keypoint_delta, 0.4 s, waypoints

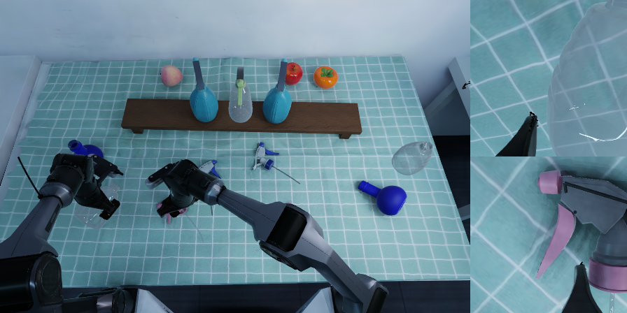R -166 815 229, -17 98 -3, 75 15 65, 46. L -399 770 221, -25 97 -7, 86 19 -47, 98. Camera 857, -2 90 43, 100 2 0

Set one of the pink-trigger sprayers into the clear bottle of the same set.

R491515502507502501501499495 L491531501505500494494500493
